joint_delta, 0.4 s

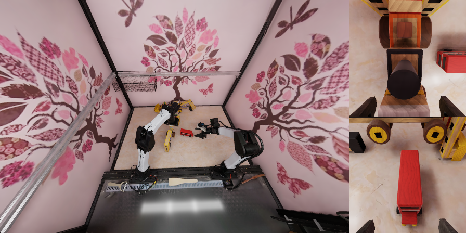R joints 5 95 46 -11 -54 -55, 321 -140 85, 21 84 -50, 97 -25 0, 68. L joints -32 114 110 -73 -3 -18, 365 80 159, 20 -7 -98, -25 -97 2, 68. Camera -140 80 871, 64 -3 -77, -4 -100 0

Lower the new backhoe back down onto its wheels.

R500500500500500500501 L502504483550483506499
